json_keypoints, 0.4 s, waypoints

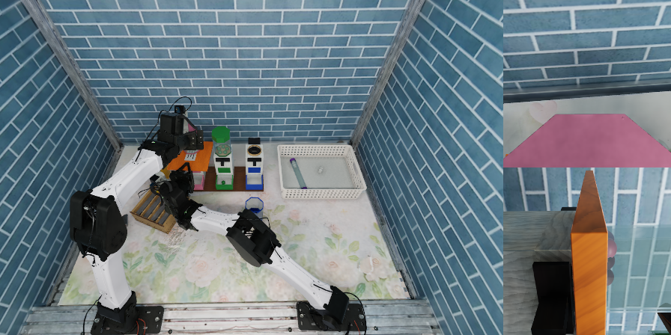R 473 169 164, 100 -9 1, -1 1 100, 6. L 557 165 237, 85 -5 -53, -6 -100 0, 91. Camera -120 -62 867, 64 -1 -77, -1 -100 0
{"right": {"points": [353.8, 178.9, 163.1, 473.4, 168.5, 151.0, 473.2, 168.6, 176.9]}, "left": {"points": [455.2, 171.6, 300.4, 553.8, 109.9, 237.5, 560.2, 220.9, 237.0]}}

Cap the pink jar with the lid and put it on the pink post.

{"right": {"points": [353.8, 178.9, 163.1, 473.4, 168.5, 153.9, 473.2, 168.6, 173.9]}, "left": {"points": [456.2, 173.5, 299.1, 554.2, 112.9, 235.3, 561.2, 221.0, 235.4]}}
